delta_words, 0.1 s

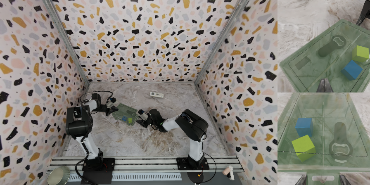R -2 838 437, -80 48 37, 43 1 90, 42. L -176 786 497, 79 56 25, 35 -7 -93, 0. Camera 868, 0 76 65, 100 0 0

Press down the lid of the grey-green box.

R left 6 down 1 near 13 ccw 4 close 19 L left 10 down 21 near 14 tipaway 1 tipleft 3
